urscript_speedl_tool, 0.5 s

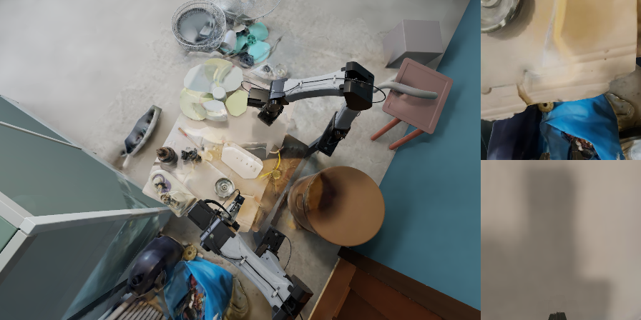R 124 928 348, -1 100 -1, 63 1 78, 1. L -60 821 -92, 0 100 -1, 83 -1 -55, 16. Camera 974, 0 99 17, 100 0 0

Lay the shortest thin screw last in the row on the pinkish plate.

speedl(in_tool([0.036, -0.193, -0.025, -0.02, -0.01, -1.41]), a=5) # right
rq_move(255) # right
speedl(in_tool([0.000, 0.000, 0.000, 0.00, 0.00, 0.00]), a=5) # left
rq_move(211) # left
